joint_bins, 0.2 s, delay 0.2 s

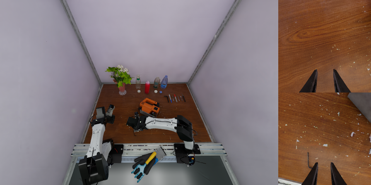R joints 75 116 89 -52 15 56, 165 85 74, 30 9 -95, 27 -96 0, 24. L joints 14 53 33 -39 16 24, 239 317 112, 55 -15 -82, -26 -97 0, 29. Camera -116 87 895, 63 -1 -78, -1 -100 1

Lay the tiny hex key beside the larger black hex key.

133 136 136 126 128 130 67 128 128 128 128 128 128 85
